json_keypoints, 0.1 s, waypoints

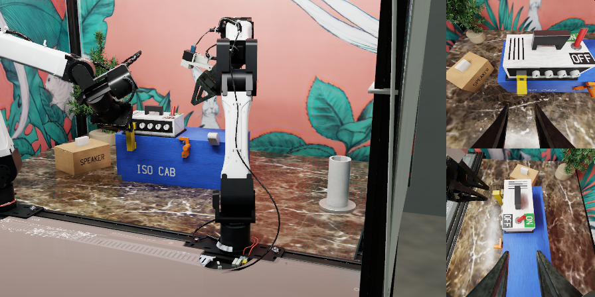R 383 -60 239, -3 67 -74, 100 6 1, 41. L 254 104 173, 77 7 -63, 8 -100 -2, 41. Camera -973 -642 518, 90 34 -27, 35 -94 0
{"right": {"points": [386.9, -140.5, 328.3, 352.5, -62.2, 238.6, 413.6, -58.6, 239.3]}, "left": {"points": [161.5, 95.1, 248.9, 256.3, 73.2, 172.3, 251.6, 133.9, 173.4]}}

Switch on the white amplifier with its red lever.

{"right": {"points": [370.5, -144.4, 344.8, 332.0, -63.8, 259.2, 391.7, -58.1, 258.8]}, "left": {"points": [161.8, 95.4, 249.7, 256.7, 72.8, 173.2, 251.8, 134.4, 174.0]}}
